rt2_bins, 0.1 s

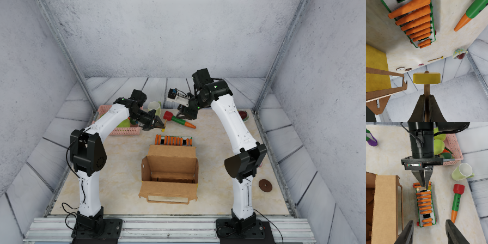R 389 -41 334, 24 65 -72, 97 -17 18, 41. L 420 45 201, 5 -75 -66, 93 -19 30, 7. Camera -145 -56 875, 66 0 -75, 0 -100 1

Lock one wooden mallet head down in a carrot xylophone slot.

0 128 128 128 128 128 128 145 128 125 129 126 131 128 253
